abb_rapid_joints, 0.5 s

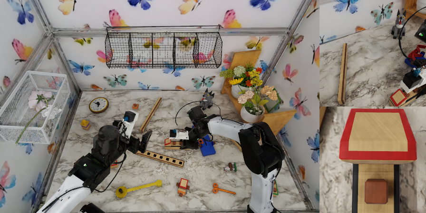R joints 24 116 76 -35 -24 -58, 347 -51 23, 3 47 -88, 100 -3 2, 31. L joints -31 50 43 -12 1 0, 283 138 272, 82 -48 -32, -51 -86 -1, 94. Camera -120 62 867, 65 0 -76, -1 -100 0
T_ROB_R: MoveAbsJ [23.5,116.1,76.5,-34.6,-23.6,-58.1], vmax, fine, tool0;
T_ROB_R: g_MoveTo 31.3;
T_ROB_L: MoveAbsJ [-31.0,49.9,42.5,-11.8,0.6,-0.3], vmax, fine, tool0;
T_ROB_L: g_MoveTo 94.4;

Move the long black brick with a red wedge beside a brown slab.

T_ROB_R: MoveAbsJ [23.2,117.1,76.5,-34.7,-25.5,-60.2], vmax, fine, tool0;
T_ROB_R: g_MoveTo 15.6;
